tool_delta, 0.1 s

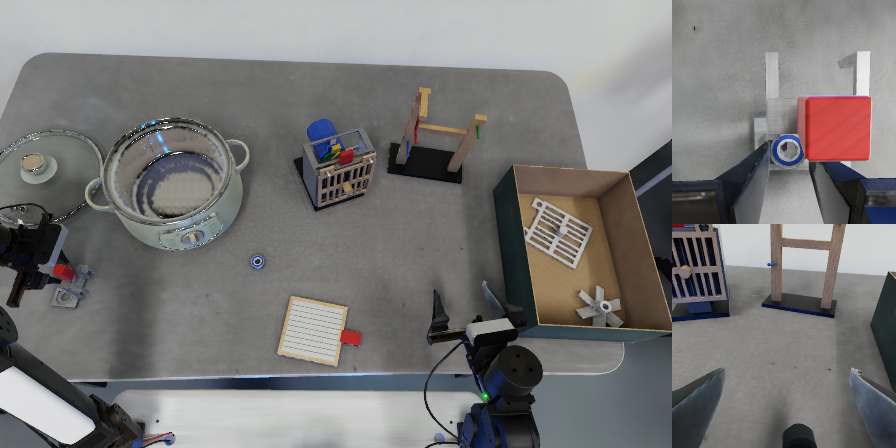R 268 750 223, -15 28 95, 99 2 15, 87. L -462 811 265, 27 96 -3, -8 0 -100, 27. Camera 852, 5 90 43, 100 -6 0

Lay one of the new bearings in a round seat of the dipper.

R500500500 L499497503501500500473
